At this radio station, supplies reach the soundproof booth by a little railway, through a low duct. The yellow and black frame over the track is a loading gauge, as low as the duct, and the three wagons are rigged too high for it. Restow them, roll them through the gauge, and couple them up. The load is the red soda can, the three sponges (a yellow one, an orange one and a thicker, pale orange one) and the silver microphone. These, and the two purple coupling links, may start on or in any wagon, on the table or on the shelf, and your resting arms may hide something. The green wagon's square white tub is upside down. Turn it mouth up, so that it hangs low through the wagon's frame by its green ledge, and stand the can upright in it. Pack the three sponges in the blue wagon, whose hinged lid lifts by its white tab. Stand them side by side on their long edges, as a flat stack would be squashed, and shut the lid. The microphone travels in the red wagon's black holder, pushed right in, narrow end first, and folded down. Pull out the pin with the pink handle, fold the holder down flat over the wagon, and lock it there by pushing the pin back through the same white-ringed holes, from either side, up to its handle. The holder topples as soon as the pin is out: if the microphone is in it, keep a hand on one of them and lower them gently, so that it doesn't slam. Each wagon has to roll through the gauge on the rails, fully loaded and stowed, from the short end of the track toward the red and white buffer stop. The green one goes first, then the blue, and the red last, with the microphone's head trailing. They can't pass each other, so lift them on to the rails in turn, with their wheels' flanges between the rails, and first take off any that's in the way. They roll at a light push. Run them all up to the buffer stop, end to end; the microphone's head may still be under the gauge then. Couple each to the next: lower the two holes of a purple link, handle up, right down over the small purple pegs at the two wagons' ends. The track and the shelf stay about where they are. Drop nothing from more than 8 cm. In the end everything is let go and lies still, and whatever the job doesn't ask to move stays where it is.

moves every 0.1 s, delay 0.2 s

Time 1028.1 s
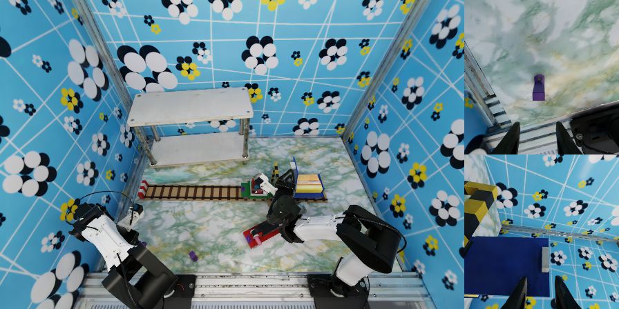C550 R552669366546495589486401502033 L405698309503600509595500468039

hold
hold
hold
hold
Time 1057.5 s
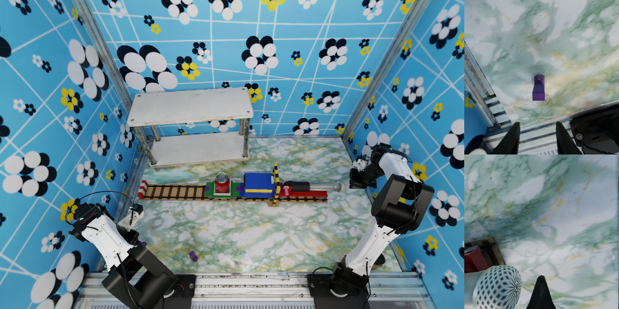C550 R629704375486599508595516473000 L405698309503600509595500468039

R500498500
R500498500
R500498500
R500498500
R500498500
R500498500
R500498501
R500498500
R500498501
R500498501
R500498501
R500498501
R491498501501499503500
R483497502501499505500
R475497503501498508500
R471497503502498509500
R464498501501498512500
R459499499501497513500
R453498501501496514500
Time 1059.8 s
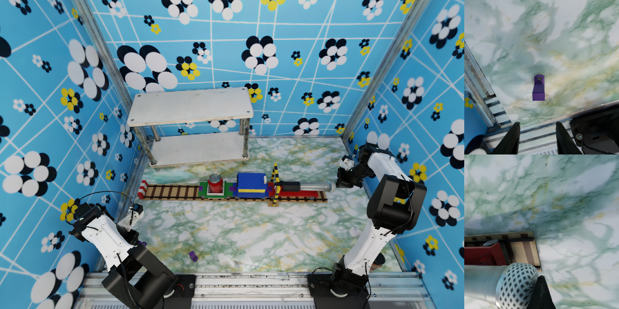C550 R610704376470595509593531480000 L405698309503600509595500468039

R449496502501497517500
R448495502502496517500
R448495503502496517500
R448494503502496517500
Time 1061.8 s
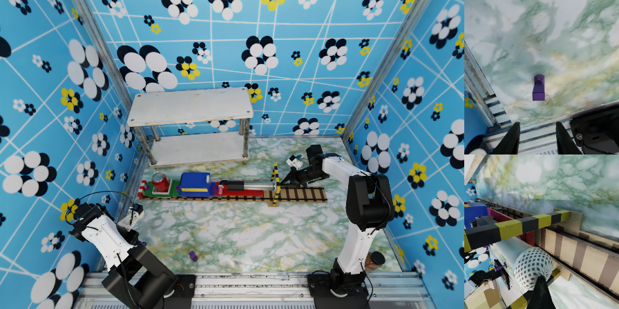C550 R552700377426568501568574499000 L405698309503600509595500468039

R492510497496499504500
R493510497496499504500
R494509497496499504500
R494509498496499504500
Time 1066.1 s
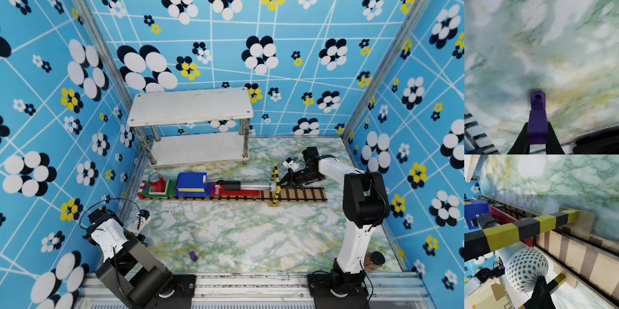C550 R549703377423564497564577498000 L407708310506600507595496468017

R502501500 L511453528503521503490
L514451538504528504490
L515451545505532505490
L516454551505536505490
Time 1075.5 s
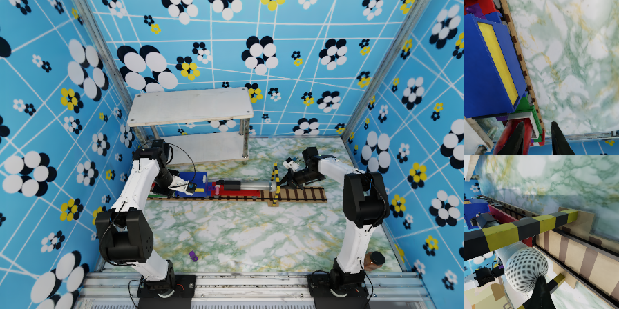C550 R549703376423564497564576498000 L440685351501600508471508404029

L519512438500514510505
L519515438500512510505
L519518440500512509500
L519520442500512509500
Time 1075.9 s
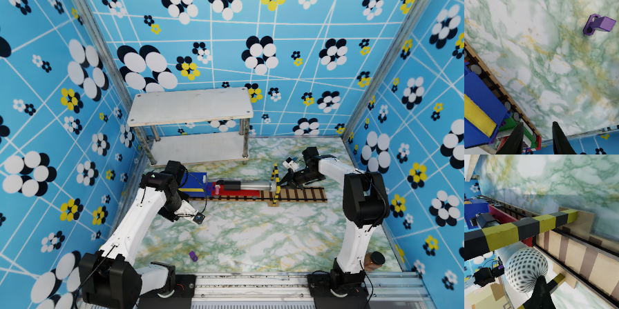C550 R549703376423564497564576498000 L450687330495599510450506414034

L515519453501508507500
L512518462501504507500
L509517468501505506500
L508518469501508507500
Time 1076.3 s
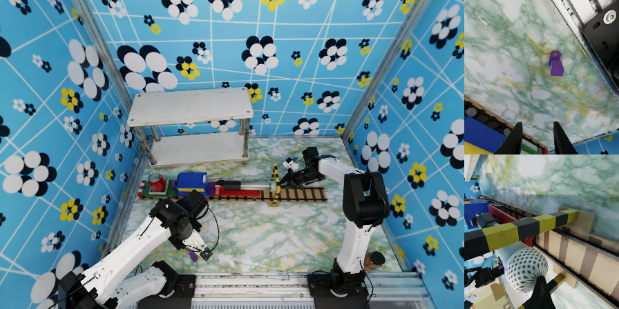C550 R549703376423564497564576498000 L459692312493599511433503426034

L503514480501505505500
L498508492501499504500
L496503502502494502500
L496502503502495502500
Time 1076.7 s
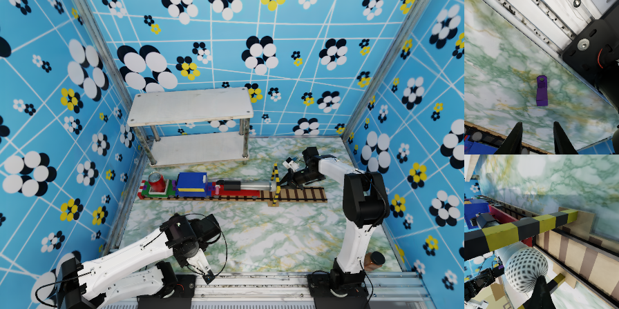C550 R549703376423564497564576498000 L463696304490599512424500435034

L496502503502496502500
L496502503501497502500
L497502502501498502500
L497502501
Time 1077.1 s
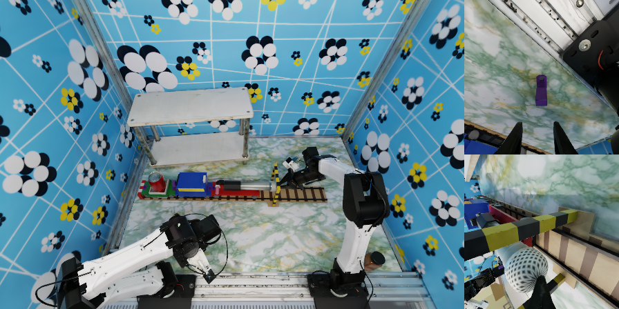C550 R549703376423564497564576498000 L462696304489599512426500433034

L499501501
hold
hold
hold
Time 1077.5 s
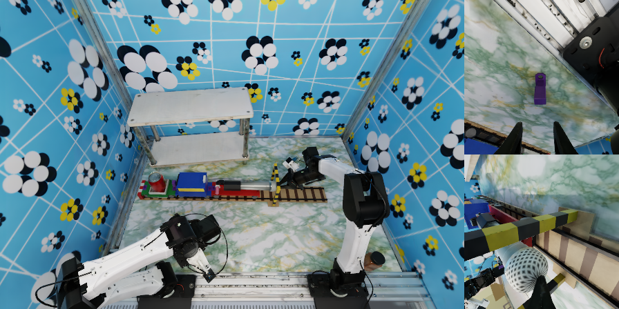C550 R549703376423564497564576498000 L461697304488598513427500432034

L505511505502500497500
L510523511504500494500
L505533509503500496500
L501535508501500498500
L500528505500501499500
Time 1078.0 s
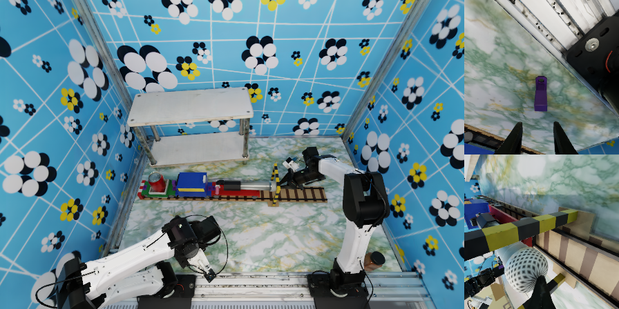C550 R549703376423564497564576498000 L461703305488598513428501430034

L499521503500501500500
L502512503
L503505503
L503501503
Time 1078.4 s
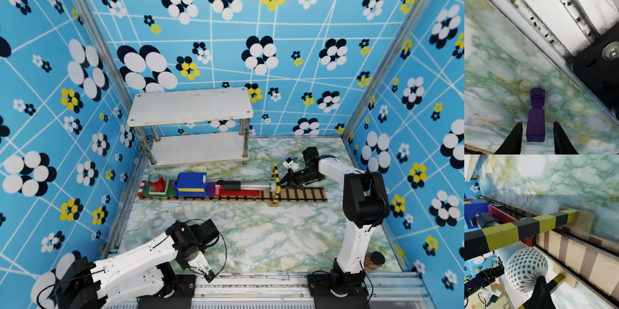C550 R549703376423564497564576498000 L459711305487598512430500429034

L502501502
L501501501
L501501501500502500475
L500501501500502500475
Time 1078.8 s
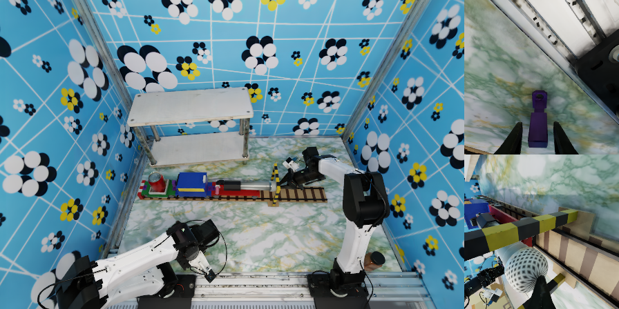C550 R549703376423564497564576498000 L460711306488598513429501429034

L500500500500501500487
L500500500500501500493
L500500500500501500493
L500500500500500500493
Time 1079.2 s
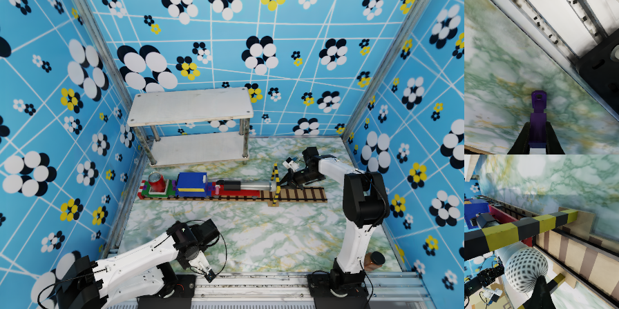C550 R549703376423564497564576498000 L460711306489598513428501430017

hold
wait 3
L497486498499500501490
L494471496497501503490
L498460504498497501490
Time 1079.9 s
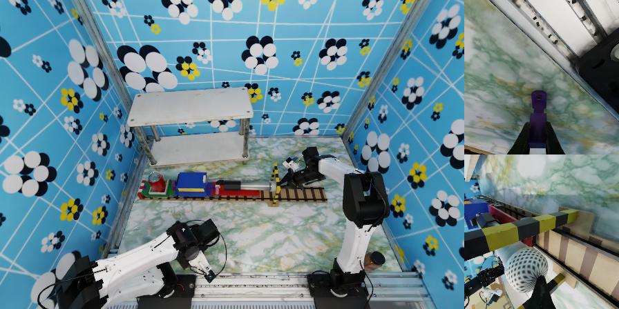C550 R549703376423564497564576498000 L460711306488598513428501431017

L504454513500494499490
L508453526501488498490
L510453535501484498490
L513452547502480497490
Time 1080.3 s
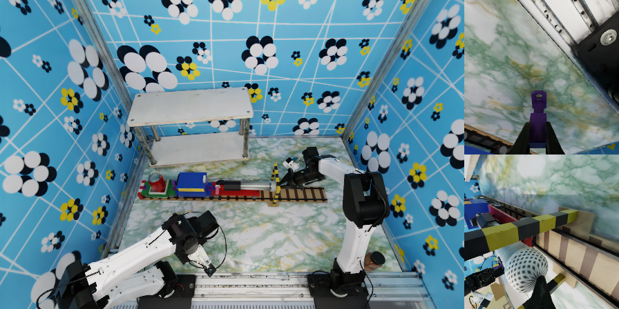C550 R549703376423564497564576498000 L461699310488598513433502426017

L516452553503477495490
L518455557504475494490
L519457559505473494490
L520464562505471494490
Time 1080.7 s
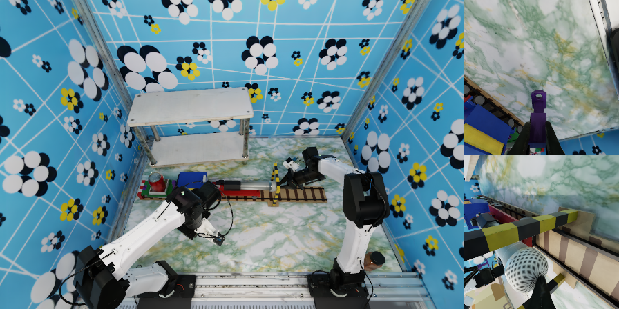C550 R549703376423564497564576498000 L465685328488598513452506412017

L520469564505470493490
L520477567505470493490
L521482568505471493490
L520489560505474493490
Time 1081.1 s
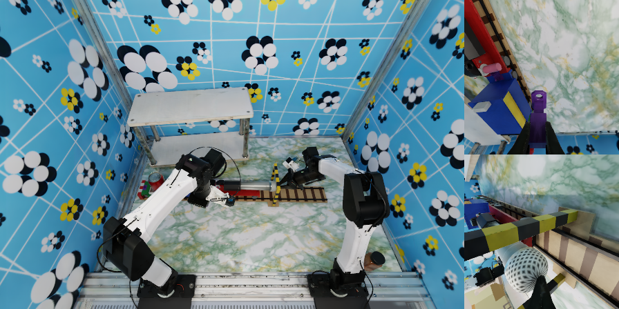C550 R549703376423564497564576498000 L470676350488598515479512403017

L519494553505477493490
L515499541504481494490
L513502538503485495490
L509501524503490496490
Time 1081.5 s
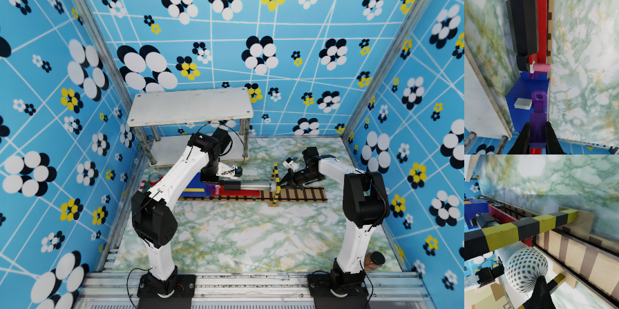C550 R549703376423564497564576498000 L476675368489598517502517401017

L507497514502494496490
L501501506500497498490
L498507506499498499490
L494514507497498500490
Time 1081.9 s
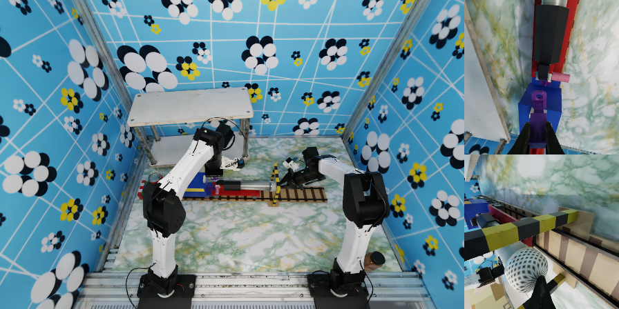C550 R549703376423564497564576498000 L477678373489598516509517402017

L492519506496499500490
L491521505495499500490
L492520503495499500490
L497512503497500499490
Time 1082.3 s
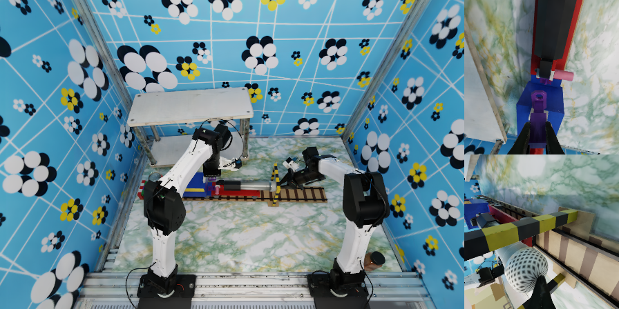C550 R549703376423564497564576498000 L473682374486598511512513402017

L502506502
L503502502
L503501502
L503501502
